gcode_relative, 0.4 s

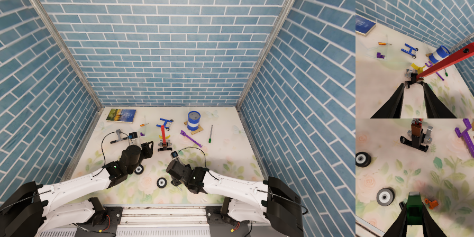R 182 -66 80, 47 26 -84, 45 -89 -2, 25. L 308 90 150, 86 -30 -41, -8 -88 47, 37. Camera -53 -58 801, 64 -1 -77, -1 -100 1

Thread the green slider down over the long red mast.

T1 G91 G1 X28.3 Y24.9 Z33.8 A6.0 B-11.3 C-0.3 S0.0
T2 G91 G1 X0.1 Y-9.4 Z31.0 A-12.5 B7.0 C-6.3 S37.7
